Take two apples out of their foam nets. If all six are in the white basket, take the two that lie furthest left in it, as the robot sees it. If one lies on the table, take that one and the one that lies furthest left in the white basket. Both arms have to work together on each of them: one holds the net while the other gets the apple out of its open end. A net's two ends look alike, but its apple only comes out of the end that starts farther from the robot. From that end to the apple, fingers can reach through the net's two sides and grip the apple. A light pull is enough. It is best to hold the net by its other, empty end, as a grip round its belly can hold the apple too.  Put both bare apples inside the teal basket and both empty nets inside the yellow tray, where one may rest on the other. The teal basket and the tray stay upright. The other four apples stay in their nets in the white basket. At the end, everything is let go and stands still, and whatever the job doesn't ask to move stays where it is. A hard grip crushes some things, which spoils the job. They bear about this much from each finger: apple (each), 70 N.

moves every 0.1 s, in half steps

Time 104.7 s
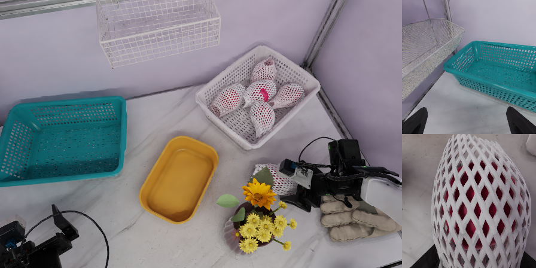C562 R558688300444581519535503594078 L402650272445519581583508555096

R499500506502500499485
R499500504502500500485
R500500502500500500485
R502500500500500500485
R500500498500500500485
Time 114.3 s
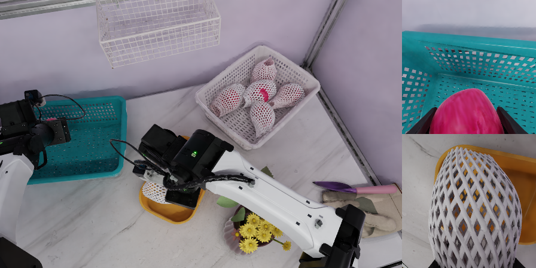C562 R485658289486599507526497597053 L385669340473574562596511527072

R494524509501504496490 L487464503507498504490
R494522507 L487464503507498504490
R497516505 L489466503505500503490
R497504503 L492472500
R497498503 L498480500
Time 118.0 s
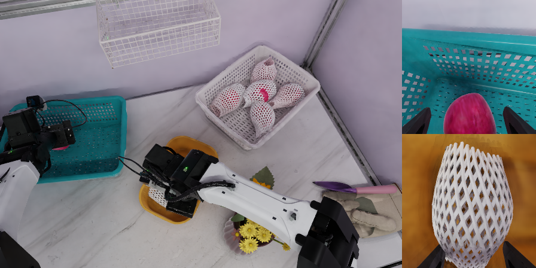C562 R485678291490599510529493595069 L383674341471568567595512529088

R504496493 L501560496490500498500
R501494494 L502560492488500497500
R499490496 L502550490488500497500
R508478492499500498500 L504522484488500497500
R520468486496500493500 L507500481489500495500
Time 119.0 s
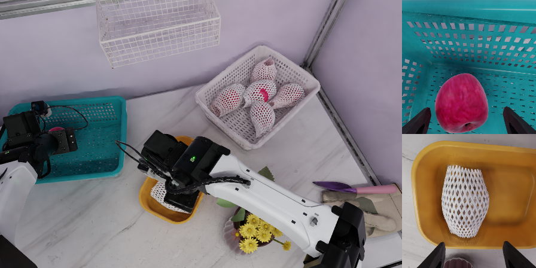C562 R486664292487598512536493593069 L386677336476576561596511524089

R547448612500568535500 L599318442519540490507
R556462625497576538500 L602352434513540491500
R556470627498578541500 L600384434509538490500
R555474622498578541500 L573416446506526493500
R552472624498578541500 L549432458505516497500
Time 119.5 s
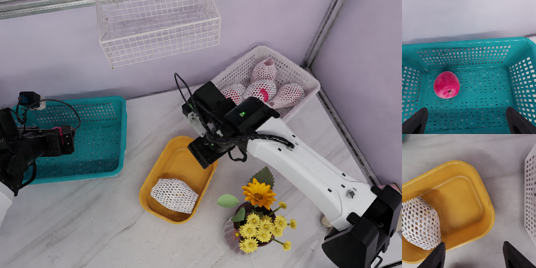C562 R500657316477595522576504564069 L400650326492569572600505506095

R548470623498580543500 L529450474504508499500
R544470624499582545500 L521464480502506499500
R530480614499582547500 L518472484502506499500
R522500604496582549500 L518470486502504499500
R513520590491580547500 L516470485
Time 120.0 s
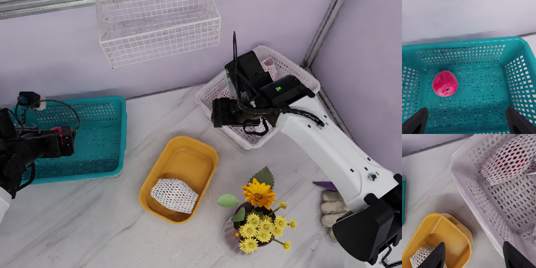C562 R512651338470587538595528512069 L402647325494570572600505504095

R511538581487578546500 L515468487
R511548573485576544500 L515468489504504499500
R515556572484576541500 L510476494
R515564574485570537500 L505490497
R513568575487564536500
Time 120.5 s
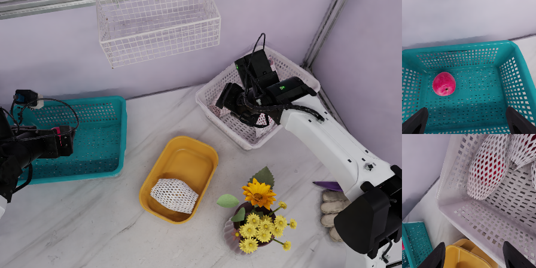C562 R515655348468583546581549468069 L404643323496568573600504502095

R501582572490546524500 L500506500
R494594568492530515500 L500504502
R489592555495514505500 L500504502
R491574547498506501500
R495538538
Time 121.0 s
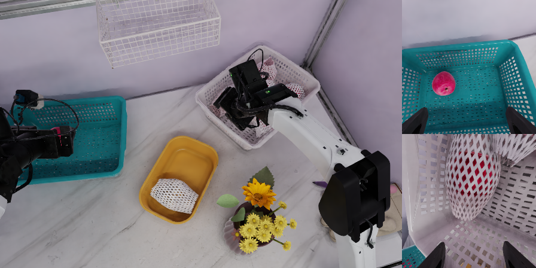C562 R515669354470585544572550452069 L404643323496568573600504502095

R496516534506502501500
R499508529506502501500
R500512527
R501516523
R501518523
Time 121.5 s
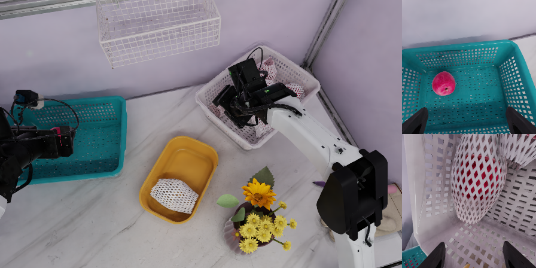C562 R514669356469583545571552453069 L404643323496568573600504502095

R504518519
R505516514
R504508507
R501498504
R500494502
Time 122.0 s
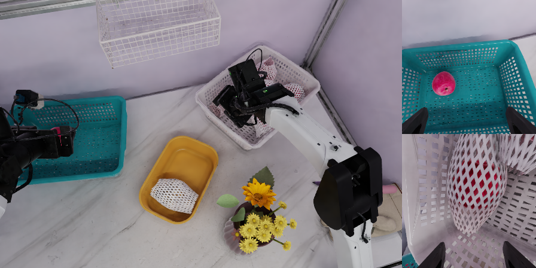C562 R514671358469583546571552452069 L404643323496568573600504502095

R500496500
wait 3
R499506506
R494514515502500500500
R491532527
R490550535
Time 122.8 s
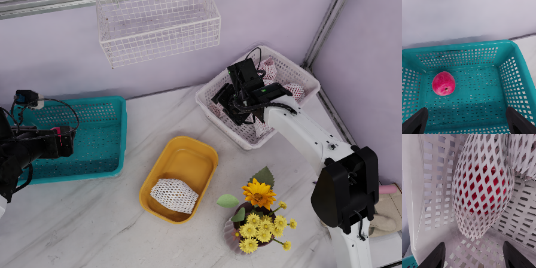C562 R514672360469582547570553453069 L404643323496568573600504502095

R488562534
R488562532
R490546522
R491528518
R495510511
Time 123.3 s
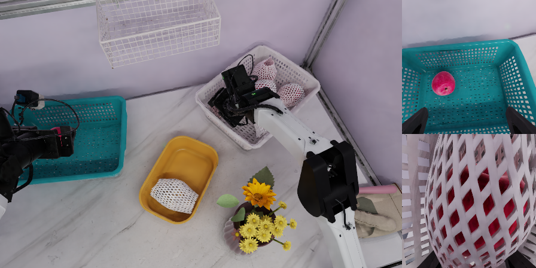C562 R511683365470583546571552452069 L404643323496568573600504502095

R496502509
R499502504
R500506502
R500508502499500498492
R500508500499500498492
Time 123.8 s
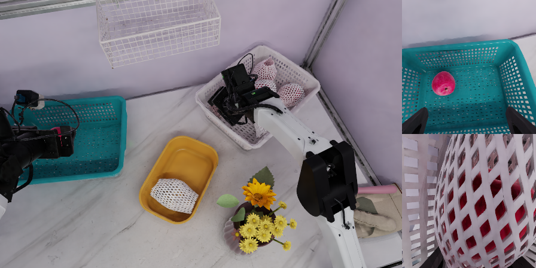C562 R511682367469582548570553453064 L404643323496568573600504502095

R500508500499500498485
R501508494496500499485
R499506496498500500485
R499504498500500500485
R499504498498500501485
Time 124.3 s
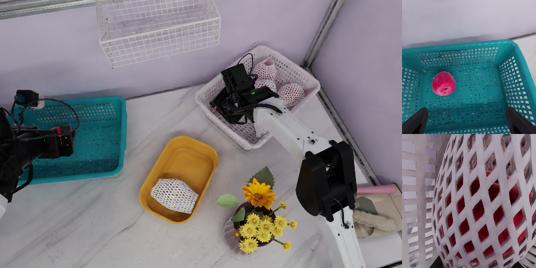C562 R511683367470583548571553453051 L404643323496568573600504502095

R500504498498500500492
R500504498498500500492
R502498492496498499492
R507492487494498499490
R506462491499492496490
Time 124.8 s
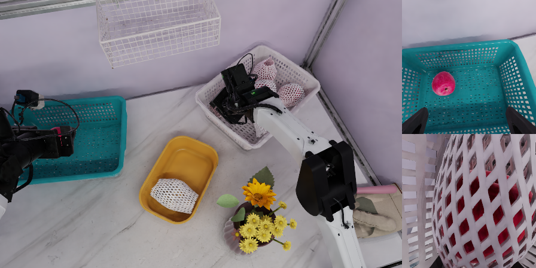C562 R511683366470583547571552453051 L404643323496568573600504502095

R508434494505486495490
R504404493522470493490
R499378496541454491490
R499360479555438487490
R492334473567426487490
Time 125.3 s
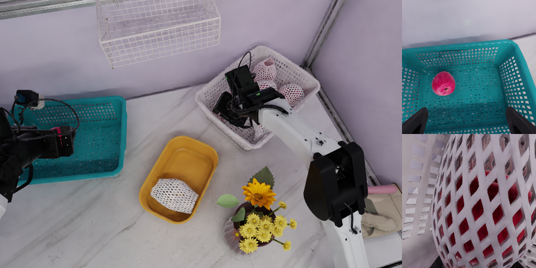C562 R514680360468584544584546472051 L404643323496568573600504502095

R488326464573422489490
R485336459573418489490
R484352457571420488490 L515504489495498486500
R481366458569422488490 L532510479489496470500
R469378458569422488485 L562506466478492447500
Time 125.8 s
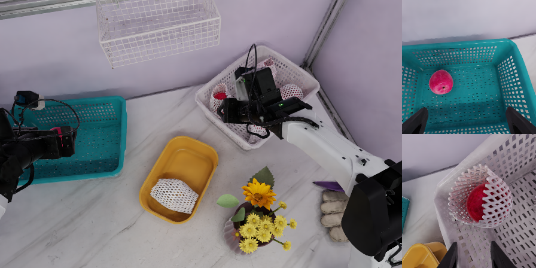C562 R513662350453573550588538528037 L406644322499570571600499503095

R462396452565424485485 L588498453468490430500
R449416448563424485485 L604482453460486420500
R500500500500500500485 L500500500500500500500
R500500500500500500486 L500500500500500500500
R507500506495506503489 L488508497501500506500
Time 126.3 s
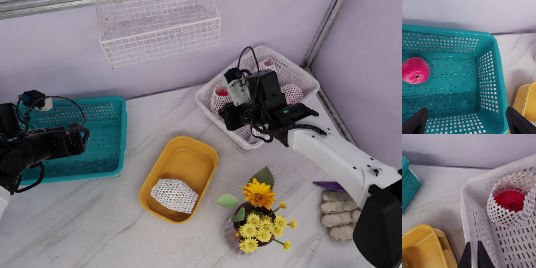C562 R510658347446568550581526552007 L414644321511574566598480506095

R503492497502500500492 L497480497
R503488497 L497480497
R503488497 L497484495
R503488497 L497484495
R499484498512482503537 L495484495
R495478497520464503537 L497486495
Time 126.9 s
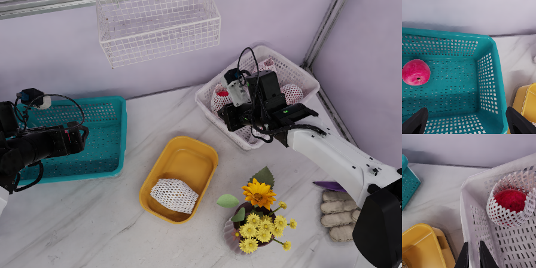C562 R511659347445568549580525555026 L414643321511574567598480505095

R507474506536442503540 L498490493
R519470515549424504530 L499492494
R533486526553418503538 L499494496
R536504531553416501523 L499492498
R529520540549422502515 L499492498
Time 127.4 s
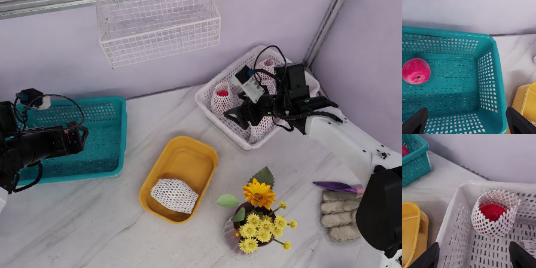C562 R519658353430558542557509582083 L414643321511574566598480506095

R525522543545428501506 L499492498
R518514537533450502500 L500492498
R513506530520470503500 L502492499
R502498509507482504500 L502492499
R494492499503488505500 L502496500
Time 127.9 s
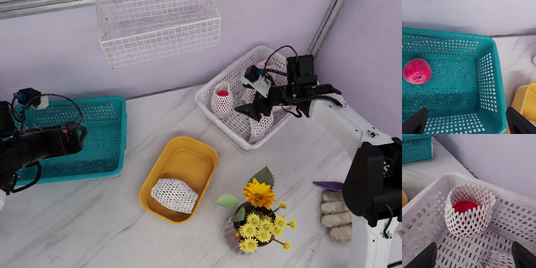C562 R526663364422552534535490593089 L414641321511574567598480506095

R490492489499490506500
R490496489497492505500
R492496490497494505500
R492496490497494505500
R494496492497496505500
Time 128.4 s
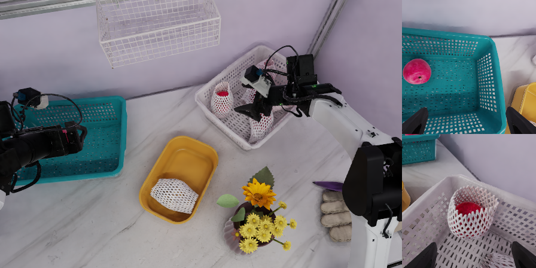C562 R526663363421552533533490594089 L414641320511574567598480506095

R495496495
R497498497
hold
hold
hold
R496506509
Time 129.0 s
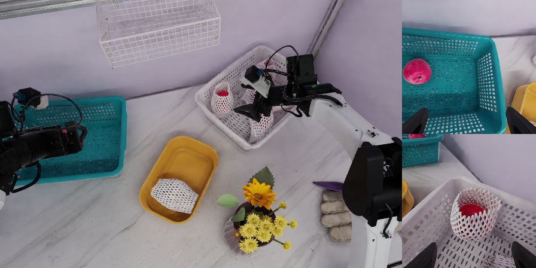C562 R525662362419550531531491595089 L414641320511574567598480506095

R488512516500504498500
R474530522
R461544524499506496500
R453548526501506496500
R455544526501506496500
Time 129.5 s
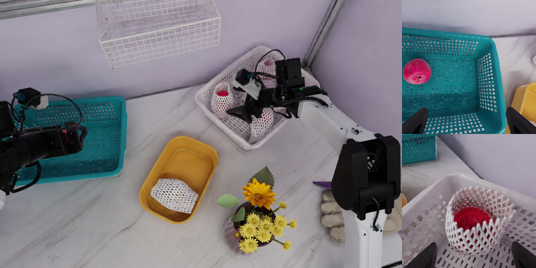C562 R519670364419551529531494595089 L414641320511574567598480506095

R460534527503506497500
R466526529505506497500
R476518523505506497500
R480516516505504497500
R488508514505504497500
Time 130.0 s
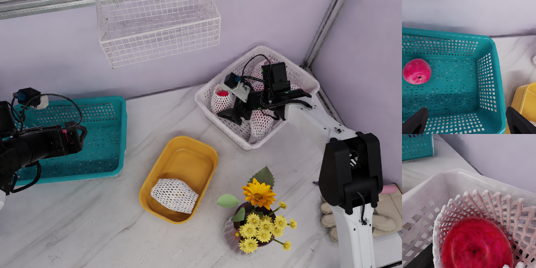C562 R513675366420552529530494595089 L414641320511574567598480506095

R495502513505504497500
R497500512505504497500
R500500510505504497500
R500502510505504497492
R500502510505504497492
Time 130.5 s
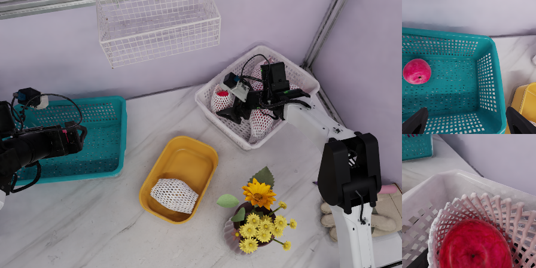C562 R513675367420552530531493595084 L414641320511574567598480506095

R498502508502504499485
R499502506502504499485
R499502504502502500485
R499502504502502500485
R500502502502500499485
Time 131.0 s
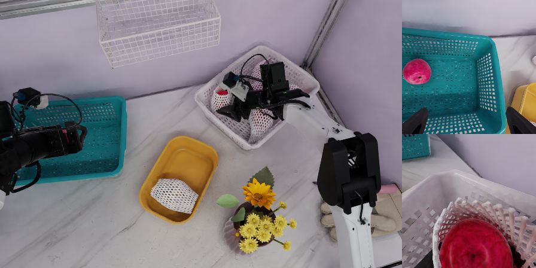C562 R513675368420552531532493594074 L414641321511574567598480506095

R500502502502500499492
R500502502502500500492
R503498497498500500492
R506492491496500499490
R517474481486506499490
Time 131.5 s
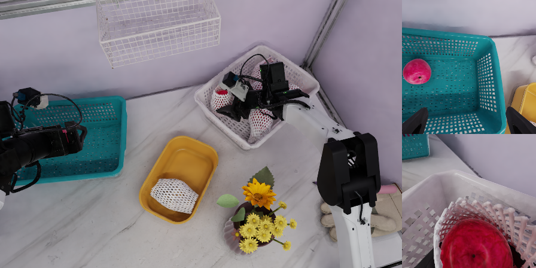C562 R513675368421552531532493594074 L414641321511574567598480506095

R529456474480510497490
R554430457462524497490
R574404442445538497490
R596374427432550500490
R612350422430560501490
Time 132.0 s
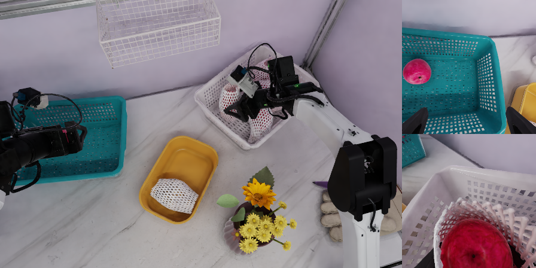C562 R521668362429563530549514586074 L414641321511574567598480506095

R617346415434564502490
R614352411436564503490
R610374401440562502490
R609396391442562502490
R611418375440562500490
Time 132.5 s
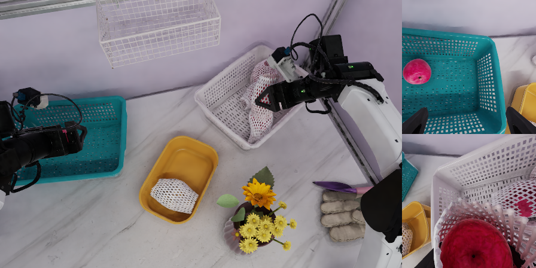C562 R541650352441574532576536555074 L414641321511573567598480506095

R611432366438562499490
R605452373436562499490
R601470382438564499490
R587512406436562501490
R572544425438560501490
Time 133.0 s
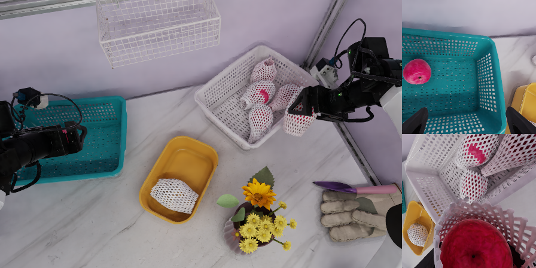C562 R563647337457587524590544502073 L414641321511573567598480506095

R557574442436558501490
R547598452434556502490
R540610460433550504490
R539612460433546504490
R529578464450534504490
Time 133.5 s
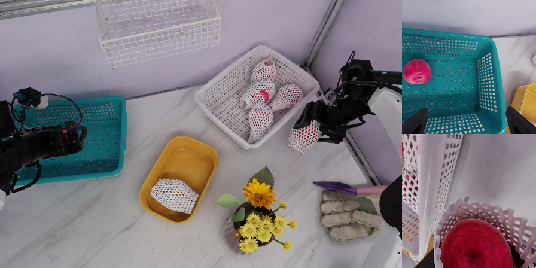C562 R572669334463593505584536461073 L414641321511574567598480506095

R521546466464522504490
R508508467476512505490
R504490468485508504490
R501484469486506505490
R501484469486504505490
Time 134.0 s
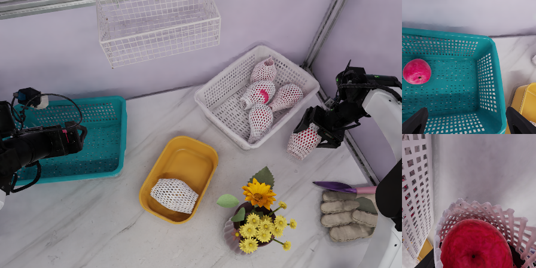C562 R574674333463593500582533453073 L414641321511574567598480506095

R501484469486504505490
R501482469486502505490
R501484471488502505490
R497484477491502504490
R496486485495500503490
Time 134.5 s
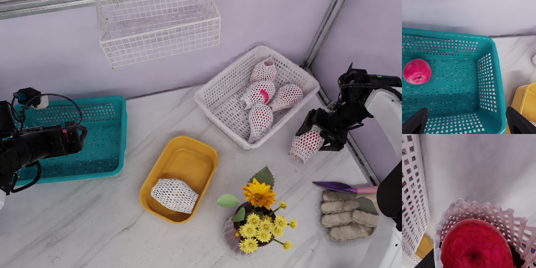C562 R575674330462593496581531450073 L414641321511574567598480506095

R494486492
R495486497
R496488501
R496492501
R498492501
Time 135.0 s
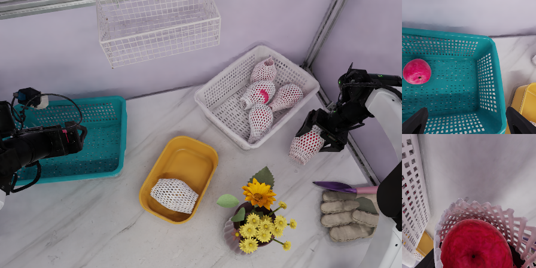C562 R575673329461592494580531449073 L414641321511574567598480506095

R500494502
R500494502
R500494502
R500494502
R501496502
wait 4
R502516511504500501490
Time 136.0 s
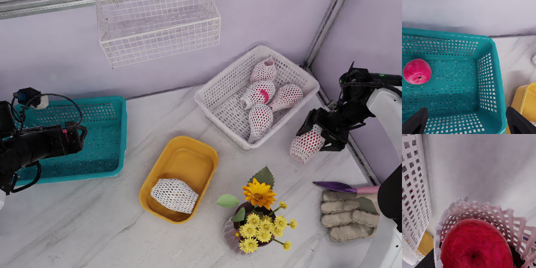C562 R575672329461592495580531449073 L414641321511574567598480506095

R502528519508500500490
R501552515506500499490
R501572506
R499564496498500501490
R500548492496500501490
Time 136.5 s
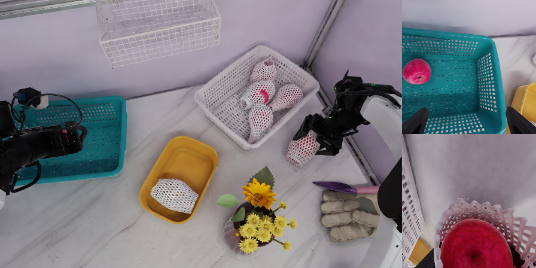C562 R575680330461592497580532450073 L414641321511574567598480506095

R499530498
R499524498
R499520496496500501521
R499520494494500501521
R499520494494500501513
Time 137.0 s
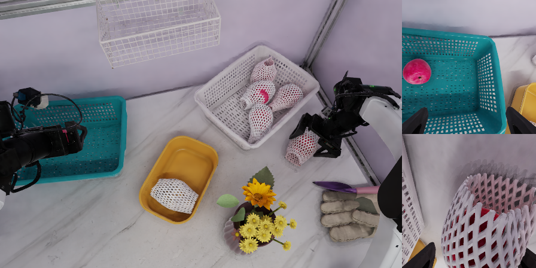C562 R574681330461592498580533450093 L414641321511574567598480506095

R500520492494500501500
R502520492494500501500
R502520492494500501500
R501518494
R501516496
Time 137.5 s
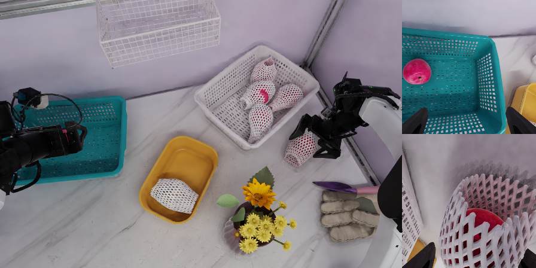C562 R574682330461592497580533450093 L414641321511574567598480506095

R502508492495500497500
R505498489493502496500
R514472493497506489500
R523450497500510482500
R525430506512518468500
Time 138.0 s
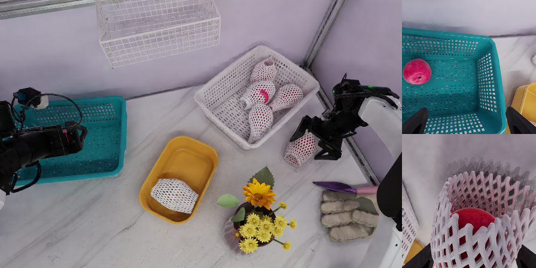C562 R575682328462593495580530448093 L414641321511574567598480506095

R525412514525524455500
R511402505539532440495
R493404494550538430495
R482426481550540428490
R484444482552542428493
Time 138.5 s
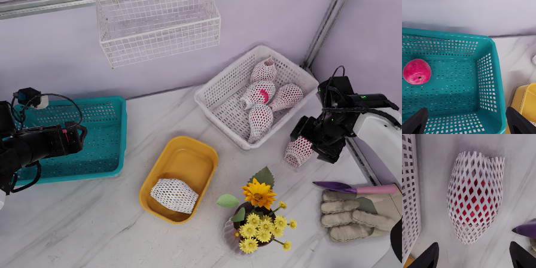C562 R570670322497599515580511441083 L414641321511574567598480506095

R490466483548538438495
R490478481545532443500
R489480487534520461500
R488480491524510477500
R499470506519508488500
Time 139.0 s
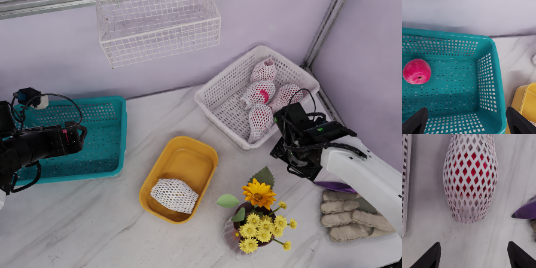C562 R563673315523594525578498437080 L414641321511574567598480506095

R510466511518508492500
R513464513518506494500
R513466513516506494500
R514466512516506494500
R514466512515506496500
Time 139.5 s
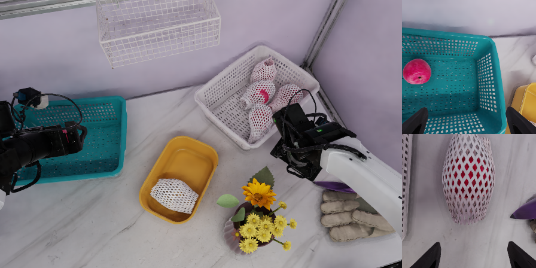C562 R564672315525593527576498435080 L414641321511574567598480506095

R510470511513504497500
R506482508509502498500
R503494505
hold
hold
